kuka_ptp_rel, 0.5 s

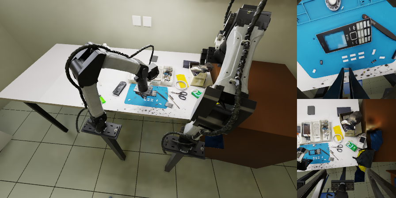R joints -13 76 99 -85 -7 -12, 271 -274 311, 47 1 -88, 0 -100 -1, 93. L joints -39 98 61 -48 0 -30, 241 36 42, 7 -5 -100, -16 -99 4, 14. Camera -231 -95 654, 60 13 -79, 22 -98 0

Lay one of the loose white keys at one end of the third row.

L: PTP_REL {A1 -0.30, A2 2.42, A3 0.14, A4 0.09, A5 -0.10, A6 -1.03}
L: GRIP(10.0)
